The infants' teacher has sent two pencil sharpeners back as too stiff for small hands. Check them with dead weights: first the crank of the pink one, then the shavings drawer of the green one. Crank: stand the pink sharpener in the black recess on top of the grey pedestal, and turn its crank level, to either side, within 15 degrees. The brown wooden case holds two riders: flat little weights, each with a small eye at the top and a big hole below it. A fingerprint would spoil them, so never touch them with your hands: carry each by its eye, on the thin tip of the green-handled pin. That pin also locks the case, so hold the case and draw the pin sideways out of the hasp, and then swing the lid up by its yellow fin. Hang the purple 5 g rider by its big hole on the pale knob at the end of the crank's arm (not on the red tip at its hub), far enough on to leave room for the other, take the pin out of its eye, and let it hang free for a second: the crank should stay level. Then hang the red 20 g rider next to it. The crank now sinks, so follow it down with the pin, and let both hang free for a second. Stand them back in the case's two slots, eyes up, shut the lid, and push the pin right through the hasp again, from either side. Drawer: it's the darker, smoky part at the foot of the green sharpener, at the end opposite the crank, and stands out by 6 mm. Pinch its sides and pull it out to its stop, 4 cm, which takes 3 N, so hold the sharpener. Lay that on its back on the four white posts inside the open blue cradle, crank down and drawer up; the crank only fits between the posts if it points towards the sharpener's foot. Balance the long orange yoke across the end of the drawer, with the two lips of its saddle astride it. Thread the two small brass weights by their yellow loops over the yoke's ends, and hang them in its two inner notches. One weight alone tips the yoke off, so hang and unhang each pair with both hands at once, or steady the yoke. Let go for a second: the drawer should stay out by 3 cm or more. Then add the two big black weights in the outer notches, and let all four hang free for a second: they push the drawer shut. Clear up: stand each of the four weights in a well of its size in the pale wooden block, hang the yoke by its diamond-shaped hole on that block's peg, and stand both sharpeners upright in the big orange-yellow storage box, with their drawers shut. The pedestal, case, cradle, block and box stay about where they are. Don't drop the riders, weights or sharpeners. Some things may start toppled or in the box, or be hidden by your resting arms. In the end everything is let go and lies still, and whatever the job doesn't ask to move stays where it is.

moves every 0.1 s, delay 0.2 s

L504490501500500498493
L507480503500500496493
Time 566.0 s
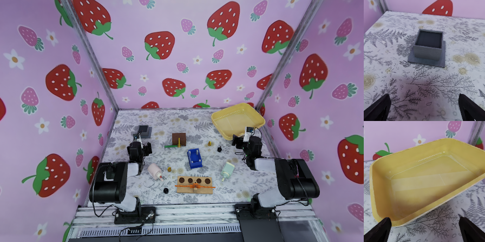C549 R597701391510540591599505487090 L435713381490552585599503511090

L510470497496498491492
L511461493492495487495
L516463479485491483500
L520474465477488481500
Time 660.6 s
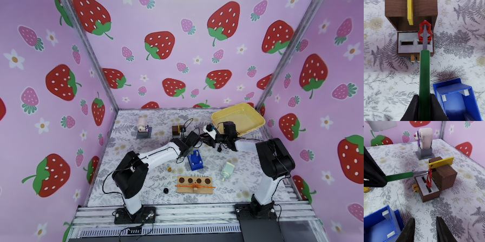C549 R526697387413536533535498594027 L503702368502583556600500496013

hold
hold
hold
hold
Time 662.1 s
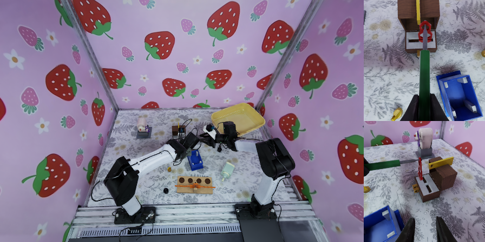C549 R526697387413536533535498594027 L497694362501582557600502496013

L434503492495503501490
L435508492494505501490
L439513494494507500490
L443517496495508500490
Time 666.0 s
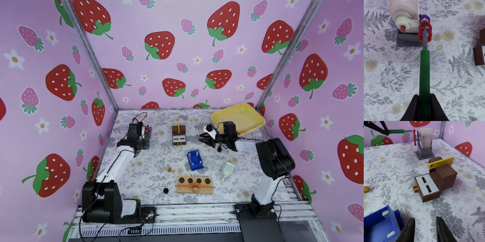C549 R526697387413536533535498594027 L444694372502583556600501496013

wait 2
L500501502
L500500504
L500500503
L500500502
hold
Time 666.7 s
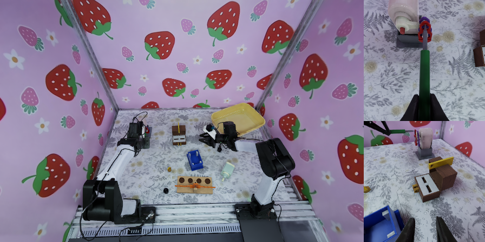C549 R526697387413536533535498594027 L444694373502583556600501496013

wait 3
L499505497
L499510495498500500490
L499515493497500500490
L499520490495500500490
L500522489495500500490
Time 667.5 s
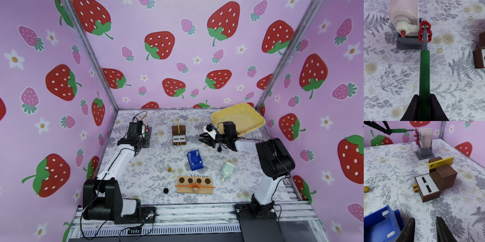C549 R526697387413536533535498594027 L444694374502582557600501496013

L499521490496500500490
L499520492497500500490
L499519493
L498518494
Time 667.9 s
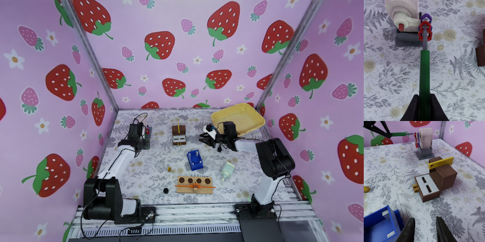C549 R526697387413536533535498594027 L444697373502583556600500496013

L498518494
L497518493
L497518493
L497518493
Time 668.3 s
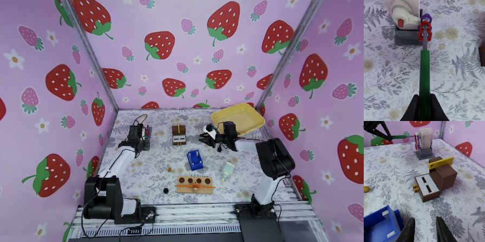C549 R526697387413536533535498594027 L443699373502583556600500496013

L497518493
L496518492497501500490
L496518492497501500490
L496516494
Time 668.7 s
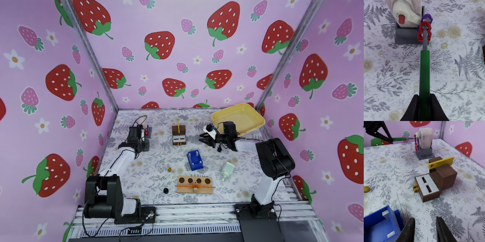C549 R526697387413536533535498594027 L442702373502583556600500496013

L496514495
L496512496499501500490
L495510497
L497510497
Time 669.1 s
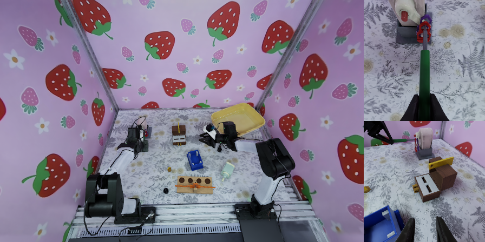C549 R526697387413536533535498594027 L440703373502583556600501496013

L498509497499501500490
L499509497
L499509496
L500510495
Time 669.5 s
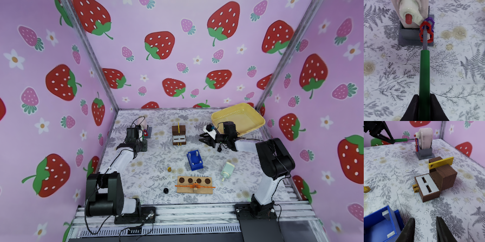C549 R526697387413536533535498594027 L439704374502582557600501496013

L501509494
L501509494
L501509494
L501509494
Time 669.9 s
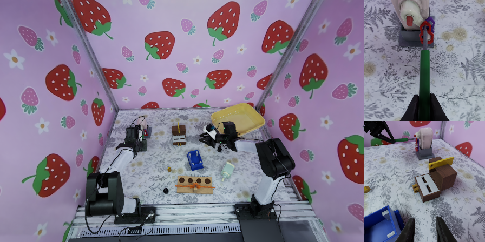C549 R526697387413536533535498594027 L439704375502582558600501496013

L501509494
L501507495
L500504497
L500502498
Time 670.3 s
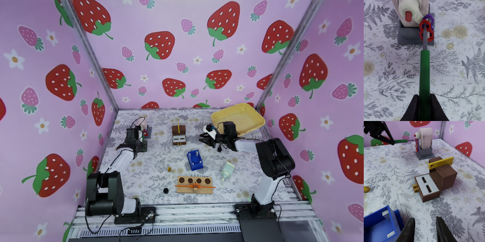C549 R526697387413536533535498594027 L439705374502582557600501495013

hold
hold
hold
hold
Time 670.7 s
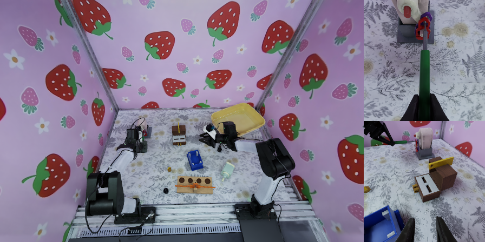C549 R526697387413536533535498594027 L439706373502583556600501495013

hold
L500501498501499500490
L500501497
hold
L500495501
L500493503
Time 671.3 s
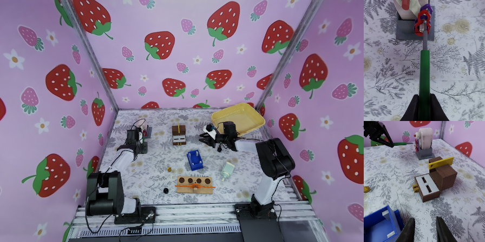C549 R526697387413536533535498594027 L439708372502584555600500495013

L500493503
L500494503
L500494502
L499496501
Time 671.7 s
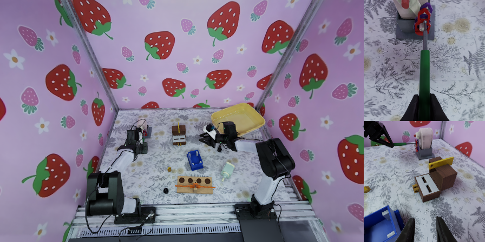C549 R526697387413536533535498594027 L439708372502583555600500495013

L499498501
hold
hold
hold
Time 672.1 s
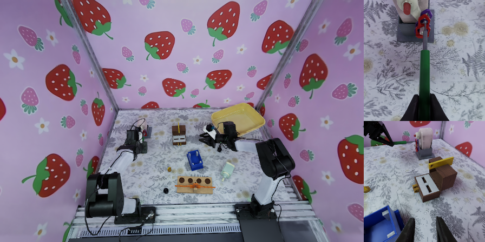C549 R526697387413536533535498594027 L439706373502582557600500495013

L500501499
L500501498
L500501498
L500501498
L500501498
L500501498
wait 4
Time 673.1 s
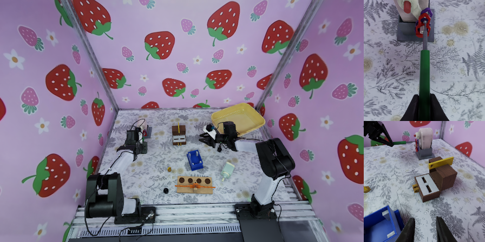C549 R526697387413536533535498594027 L439706372502582557600500496013

L500501497
L500501494499499500490
L500501493
L500500493
L499501494
L499502496
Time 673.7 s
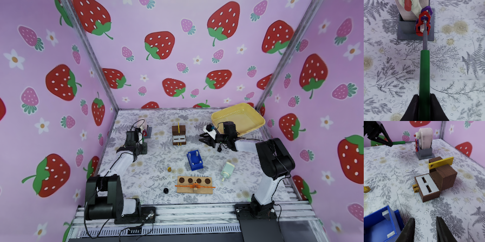C549 R526697387413536533535498594027 L439706371502582557600500496013

L499503496
L499503497
L499503496
L499503497
L499502497
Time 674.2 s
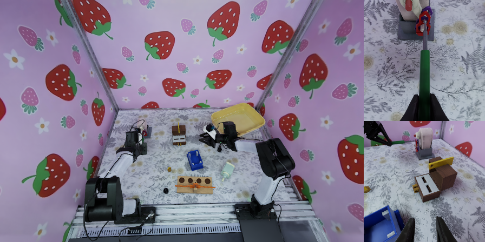C549 R526697387413536533535498594027 L439706371502582558600500496013

L499502499
hold
hold
hold
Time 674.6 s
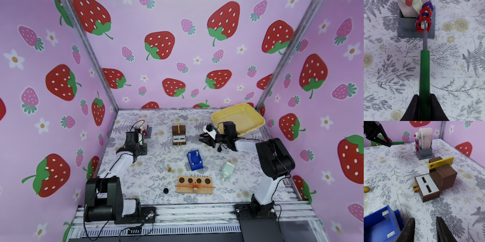C549 R526697387413536533535498594027 L439706370502583556600500497013

hold
hold
hold
hold
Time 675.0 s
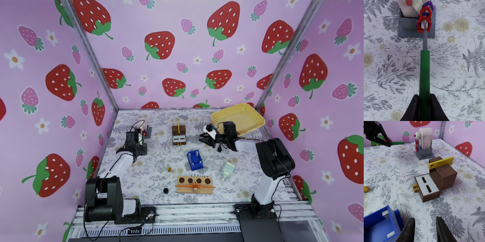C549 R526697387413536533535498594027 L439706370502583556600500497013

hold
hold
hold
hold
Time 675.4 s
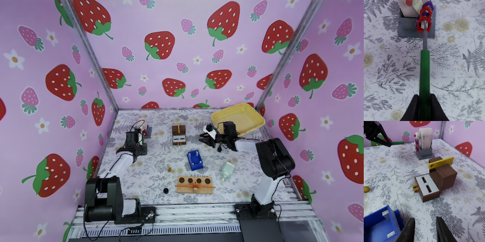C549 R526697387413536533535498594027 L439706370502583556600500497013

hold
hold
hold
hold
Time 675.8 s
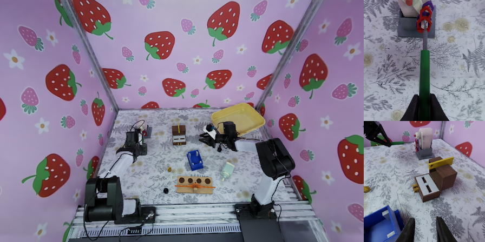C549 R526697387413536533535498594027 L439707370502583556600500497013

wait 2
L501499505501501500490
L501499509
L501498509
L501494509
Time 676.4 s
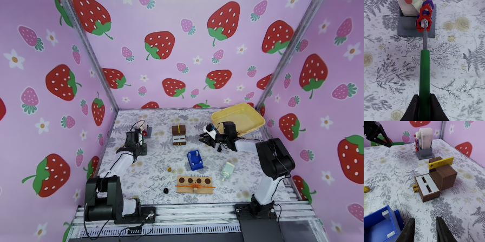C549 R526697387413536533535498594027 L439707370502583555600500497013

L500490509504501501490
L500490508504501501490
L500492507503501501490
L500495504
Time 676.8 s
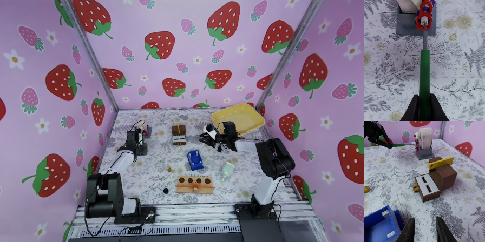C549 R526697387413536533535498594027 L439708370502584555600500497013

L500498502
hold
hold
hold
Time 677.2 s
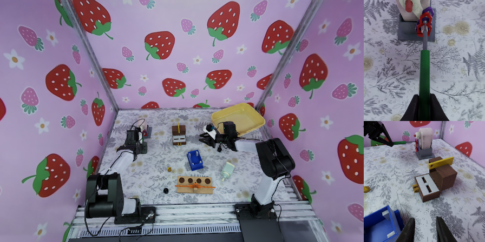C549 R526697387413536533535498594027 L439706372502582556600500497013

L501501502
L501500505
L501500505
L500500503
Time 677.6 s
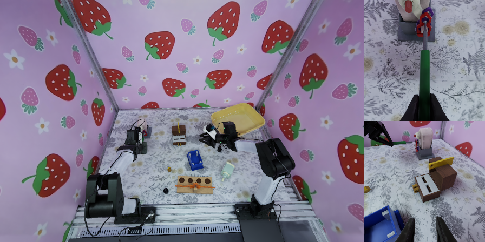C549 R526697387413536533535498594027 L439706372502583556600501496013

hold
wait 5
L500501502
L500500504
L500500504
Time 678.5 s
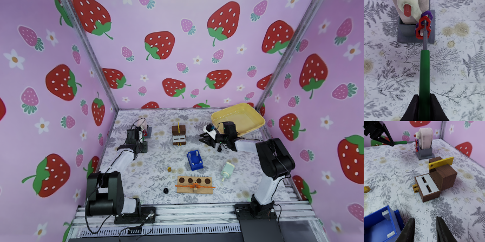C549 R526697387413536533535498594027 L439706373502583556600501496013

L500499502
hold
hold
hold
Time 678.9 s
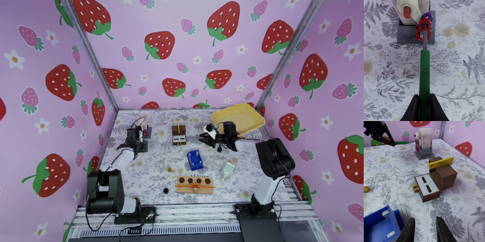C549 R526697387413536533535498594027 L439706374502583556600501496013

L501496500501498500490
L503492500502497500490
L503491499502496500490
L502490499502496499490
L494491497501496498490
L488492496500498498490
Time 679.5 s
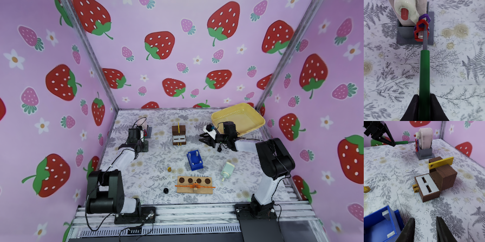C549 R526697387413536533535498594027 L440706375500582557600502496013

L492493496500501499490
L497493496500504499490
L503493497500505499490
L504493497500503498490
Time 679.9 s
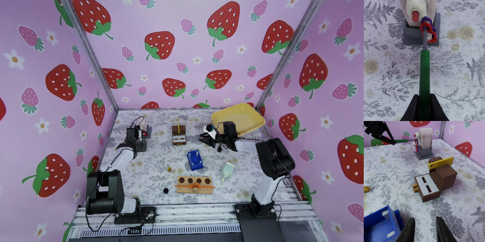C549 R526697387413536533535498594027 L437705375499583556600503499013

L502494497
L502495496
L502495497
L502495497
